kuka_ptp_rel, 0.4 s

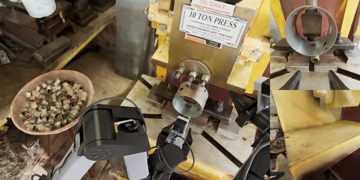R joints -18 106 58 43 -78 -4, 444 -156 224, 51 86 -1, 86 -51 -3, 0. L joints -52 120 35 74 -52 -9, 356 -48 79, 99 -1 -12, -1 -100 -1, 51. Camera -87 -100 757, 59 30 -76, 45 -89 0

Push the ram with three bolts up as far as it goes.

R: PTP_REL {A1 0.26, A2 -4.60, A3 2.74, A4 -0.64, A5 0.29, A6 -0.25}
L: GRIP(50.4)
